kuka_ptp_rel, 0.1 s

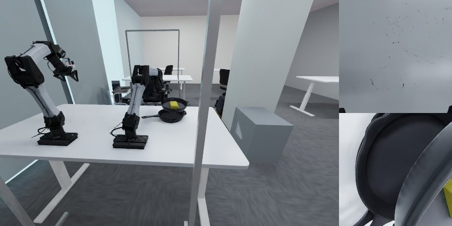R joints -13 126 117 -84 19 6, 390 -377 136, -13 -30 -95, -30 -90 33, 4. L joints 14 76 98 -83 7 12, 275 279 328, 49 0 -87, 0 -100 0, 95. Camera -650 -505 487, 92 6 -40, 7 -100 0

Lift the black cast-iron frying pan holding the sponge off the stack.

R: PTP_REL {A1 1.60, A2 -1.85, A3 -3.56, A4 1.81, A5 0.73, A6 -0.76}
R: GRIP(0.0)
L: GRIP(94.6)
